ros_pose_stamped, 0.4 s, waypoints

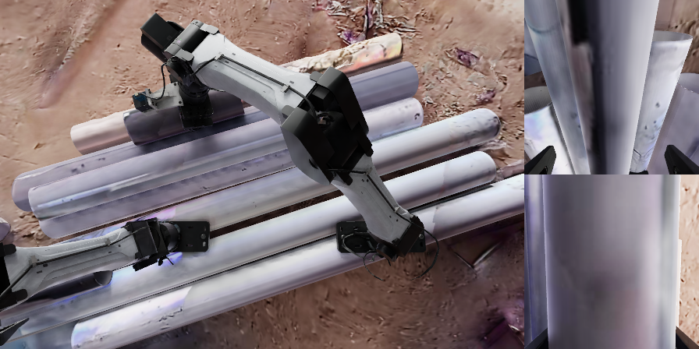R 299 203 127, -6 36 -93, 96 29 5, 85. L -115 520 169, 4 -10 -99, 95 31 1, 94. Camera 44 19 707, 17 1 -99, 0 -100 -1
right_pose: {position: {x: 0.2989, y: 0.2026, z: 0.1271}, orientation: {x: -0.582, y: -0.792, z: -0.128, w: 0.130}}
right_gripper: {position: 0.0846}
left_pose: {position: {x: -0.1149, y: 0.5198, z: 0.1695}, orientation: {x: 0.585, y: 0.809, z: -0.029, w: 0.044}}
left_gripper: {position: 0.0942}

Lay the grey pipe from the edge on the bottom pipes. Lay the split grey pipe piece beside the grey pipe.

right_pose: {position: {x: 0.3009, y: 0.2046, z: 0.1111}, orientation: {x: -0.583, y: -0.791, z: -0.132, w: 0.130}}
right_gripper: {position: 0.0656}
left_pose: {position: {x: -0.1149, y: 0.5198, z: 0.1255}, orientation: {x: 0.586, y: 0.809, z: -0.024, w: 0.036}}
left_gripper: {position: 0.0946}
